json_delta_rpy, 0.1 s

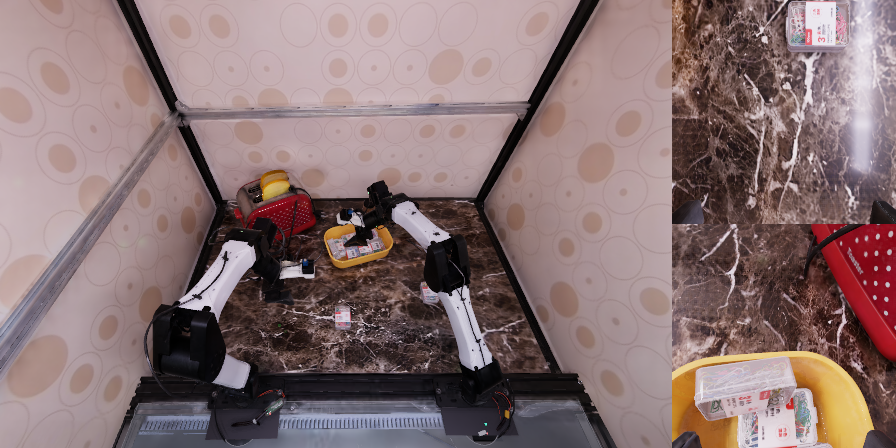R 469 29 114, -1 79 -62, 98 14 16, 80. L 244 191 149, -2 -42 -91, -100 0 2, 89. Camera -140 57 880, 65 0 -76, 0 -100 -1

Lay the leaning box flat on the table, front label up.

{"right": {"position": {"x": 1.4, "y": 1.0, "z": -0.6}, "rotation": {"roll": -0.1, "pitch": -0.1, "yaw": -0.1}, "grip": 0.86}, "left": {"grip": 0.96}}
